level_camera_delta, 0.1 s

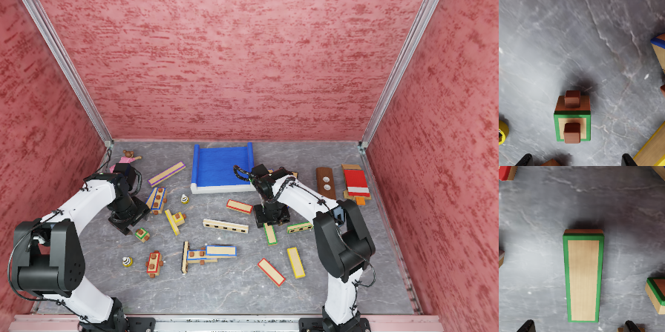R 72 826 428, 0 100 1, 98 0 20, 58. L -366 816 419, 0 100 3, 56 -2 83, 58. Camera 893, 0 77 64, 100 0 0

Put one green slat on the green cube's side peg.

R500500500500500500499 L500502497498500499499
